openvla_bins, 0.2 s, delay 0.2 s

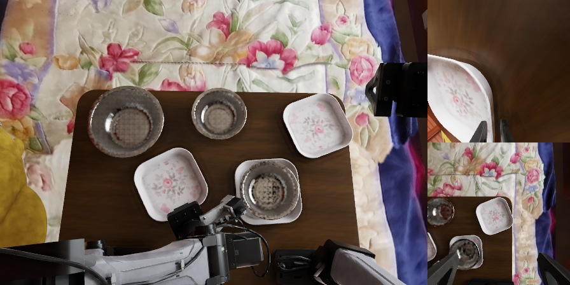R 278 -78 474, -2 -19 98, 100 3 3, 92. L -60 154 709, -22 -21 95, 38 88 28, 16. Camera 747, 1 -27 -96

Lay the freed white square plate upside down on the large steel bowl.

128 128 128 128 128 128 255 128 128 128 128 128 128 41
